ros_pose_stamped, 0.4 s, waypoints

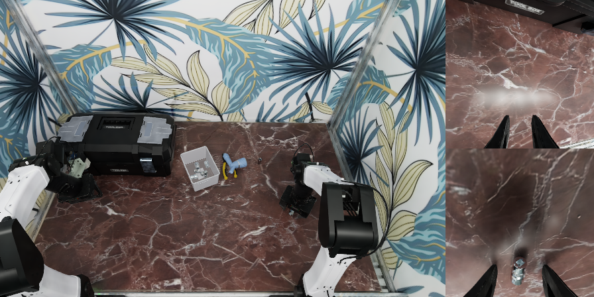R 298 -322 17, -3 0 -100, -54 -84 2, 52. L 297 333 129, 24 -27 -93, 11 -95 30, 27. Camera -108 -61 880, 62 -1 -78, 0 -100 1
right_pose: {position: {x: 0.2985, y: -0.3215, z: 0.0167}, orientation: {x: 0.960, y: -0.281, z: -0.012, w: 0.005}}
right_gripper: {position: 0.0515}
left_pose: {position: {x: 0.2968, y: 0.3335, z: 0.1295}, orientation: {x: 0.980, y: 0.073, z: 0.112, w: 0.144}}
left_gripper: {position: 0.0273}

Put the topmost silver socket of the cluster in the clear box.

right_pose: {position: {x: 0.2990, y: -0.3216, z: 0.0181}, orientation: {x: 0.960, y: -0.281, z: -0.010, w: 0.004}}
right_gripper: {position: 0.0480}
left_pose: {position: {x: 0.2967, y: 0.3334, z: 0.1295}, orientation: {x: 0.980, y: 0.072, z: 0.113, w: 0.144}}
left_gripper: {position: 0.0265}
